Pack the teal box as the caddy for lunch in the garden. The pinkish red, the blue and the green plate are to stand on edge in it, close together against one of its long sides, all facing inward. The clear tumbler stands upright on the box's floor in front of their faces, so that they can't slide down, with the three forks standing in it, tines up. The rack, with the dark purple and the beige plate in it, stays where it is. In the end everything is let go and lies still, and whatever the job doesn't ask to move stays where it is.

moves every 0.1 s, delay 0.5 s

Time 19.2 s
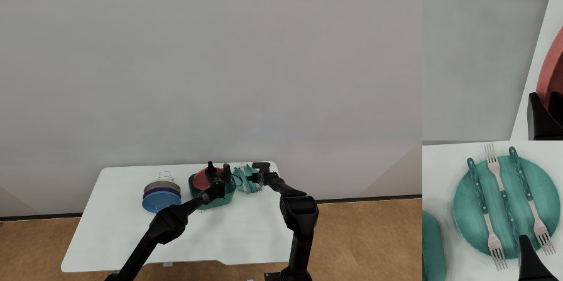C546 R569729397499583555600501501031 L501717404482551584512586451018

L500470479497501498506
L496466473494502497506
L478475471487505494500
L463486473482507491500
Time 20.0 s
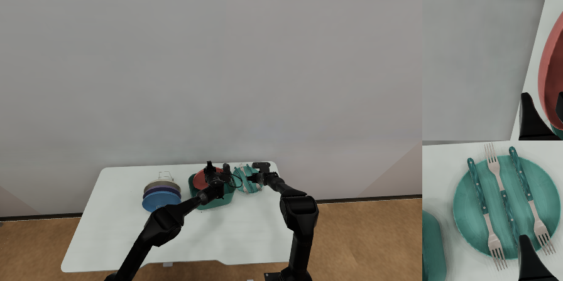C546 R569729397499583555600501501031 L498708397485555582512583446027

L447497464495508484500
L448497464499507484500
L449499464503503486500
L448499466506500488500
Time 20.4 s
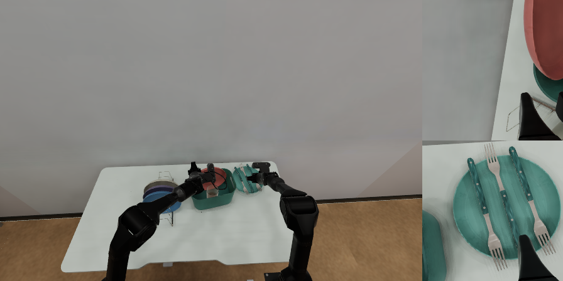C546 R569729397499583555600501501031 L479707388501572569517568429027

L446502467512495489500
L442503468517492489500
L443505472519489494500
L445505475519486498500
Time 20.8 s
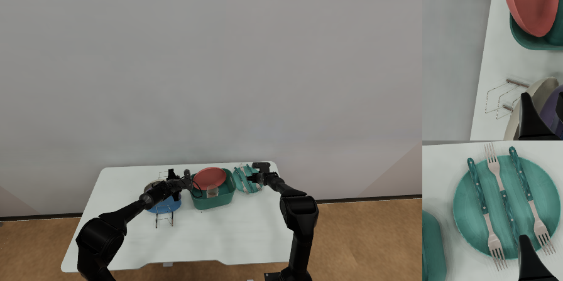C546 R569729397499583555600501501031 L458708373518573566524562425027

L458502484514487501500
L471499490510490501500
L485497496506494501500
L493496499503497500500
